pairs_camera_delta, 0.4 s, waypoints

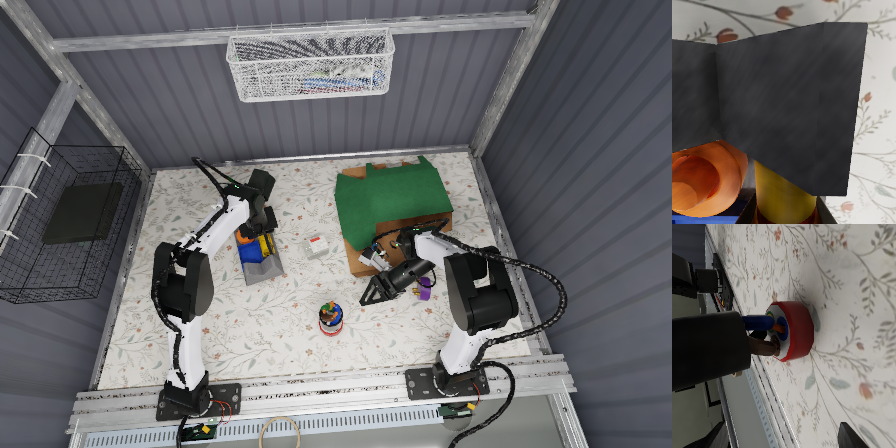R 83 199 911, -76 61 24, 40 14 90, 61. L -220 22 1041, -5 33 94, 94 -30 16, 28. Camera 962, -1 -51 -86

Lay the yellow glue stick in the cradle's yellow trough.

R: position x=+0 y=+0 z=+0 rotation rx=+0.0 ry=+0.1 rz=+0.0 grip=-1 | L: position x=+0 y=+6 z=+3 rotation rx=-0.4 ry=-0.3 rz=-0.4 grip=-4
